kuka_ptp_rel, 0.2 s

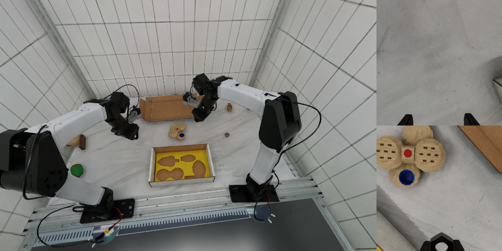R joints 34 100 87 -58 -5 -18, 341 -106 144, 24 23 -94, 73 -68 2, 20. L joints -14 84 64 -55 3 11, 290 221 113, 23 -11 -97, -44 -90 0, 44. Camera -164 -1 675, 66 -7 -75, -11 -99 0

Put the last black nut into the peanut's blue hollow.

R: PTP_REL {A1 2.30, A2 2.53, A3 -1.55, A4 3.49, A5 -0.51, A6 -1.00}
R: GRIP(13.2)
L: PTP_REL {A1 0.67, A2 -0.31, A3 -0.16, A4 -0.15, A5 0.10, A6 0.29}
L: GRIP(44.8)
